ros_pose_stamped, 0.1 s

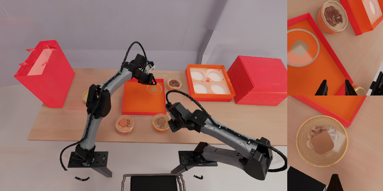R 170 -163 113, 37 18 -91, 48 -88 2, 0. L 426 -65 157, 11 -69 -71, -51 -65 56, 27. Camera -177 27 909, 56 -3 -83, -1 -100 3
right_pose: {position: {x: 0.1697, y: -0.1628, z: 0.1134}, orientation: {x: -0.947, y: -0.245, z: -0.204, w: 0.044}}
right_gripper: {position: 0.0000}
left_pose: {position: {x: 0.4257, y: -0.0649, z: 0.1569}, orientation: {x: 0.897, y: -0.227, z: 0.148, w: 0.350}}
left_gripper: {position: 0.0272}

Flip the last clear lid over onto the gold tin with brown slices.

right_gripper: {position: 0.0005}
left_pose: {position: {x: 0.4308, y: -0.0774, z: 0.1233}, orientation: {x: 0.906, y: -0.296, z: 0.184, w: 0.241}}
left_gripper: {position: 0.0283}
